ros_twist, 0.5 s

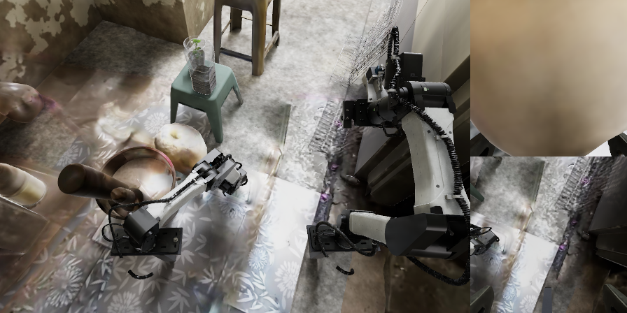R 271 -317 590, 46 0 -89, -1 -100 -1, 94. L 371 185 49, 59 78 -23, 78 -62 -7, 94. Camera -158 30 1188, 47 0 -88, -2 -100 0

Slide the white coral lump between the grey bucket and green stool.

right_twist: {linear: {x: 0.000, y: 0.000, z: 0.000}, angular: {x: 0.00, y: 0.00, z: 0.00}}
right_gripper: {position: 0.094}
left_twist: {linear: {x: 0.010, y: 0.011, z: 0.002}, angular: {x: -0.02, y: -0.01, z: 0.00}}
left_gripper: {position: 0.094}
